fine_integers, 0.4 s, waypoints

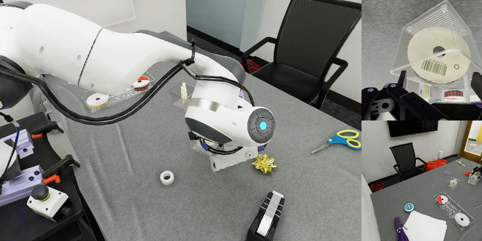R 622 -320 81, 21 68 -71, -95 30 1, 87. Camera 261 -722 632, 40 62 -68, 81 -58 -5
62220,-31982,8060,-14378,19742,6033,8709

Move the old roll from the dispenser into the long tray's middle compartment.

61461,-34328,14341,-14222,20100,5871,4760
